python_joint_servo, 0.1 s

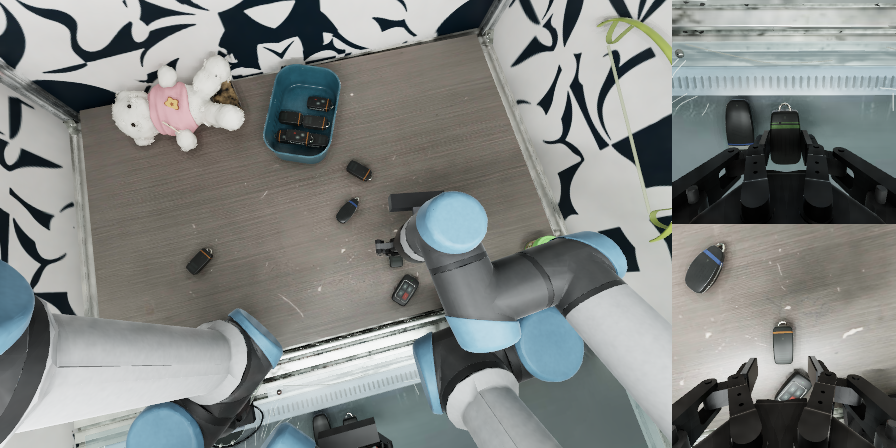R joints -175 -121 152 -121 -90 15, 203 -153 91, 0 0 -100, -17 -99 0, 54. L joints -322 -106 150 -133 -90 -143, -127 36 66, 0 0 -100, 1 -100 0, 32. Camera 160 3 744, 20 -5 -98, -24 -97 0
right.servo_j([-3.059, -2.114, 2.657, -2.111, -1.571, 0.254])
right.gripper.move(0.054)
left.servo_j([-5.628, -1.858, 2.617, -2.330, -1.568, -2.489])
left.gripper.move(0.032)

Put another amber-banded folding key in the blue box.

right.servo_j([-3.058, -2.054, 2.699, -2.212, -1.571, 0.255])
left.gripper.move(0.000)
